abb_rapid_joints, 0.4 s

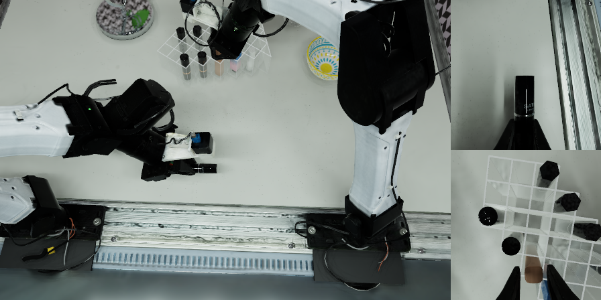R joints 33 116 95 -49 -13 -32, 369 -15 90, 16 35 -92, 92 -39 1, 30. L joints -56 73 32 -19 22 30, 108 34 54, -5 -60 -80, -100 4 4, 19. Camera -118 -41 699, 38 1 -92, 4 -100 1
T_ROB_R: MoveAbsJ [33.4,116.4,94.8,-48.9,-12.6,-31.7], vmax, fine, tool0;
T_ROB_R: g_MoveTo 30.2;
T_ROB_L: MoveAbsJ [-56.0,72.5,31.9,-18.9,21.7,29.5], vmax, fine, tool0;
T_ROB_L: g_MoveTo 19.0;

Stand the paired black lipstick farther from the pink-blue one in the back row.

T_ROB_R: MoveAbsJ [31.7,112.9,99.5,-56.5,-17.0,-33.2], vmax, fine, tool0;
T_ROB_R: g_MoveTo 35.9;
T_ROB_L: MoveAbsJ [-42.6,76.6,35.1,-4.9,39.9,31.3], vmax, fine, tool0;
T_ROB_L: g_MoveTo 5.9;
